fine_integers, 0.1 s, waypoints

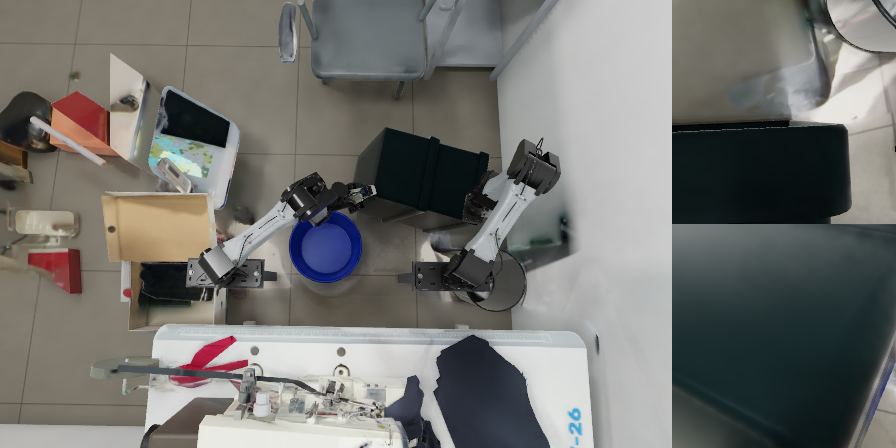R -300 113 452, -33 85 -41, 94 31 -11, 46. L -233 488 434, 6 23 -97, 97 -23 0, 0. Camera 18 -6 1705, -16 0 -99, -2 100 0
-30003,11332,45169,-12642,-16308,-6891,4619,-23337,48775,43373,-23385,-18531,-2836,0

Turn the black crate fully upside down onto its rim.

-30008,12451,46283,-12648,-16344,-6713,4584,-22914,48244,42263,-23651,-18739,-2333,0
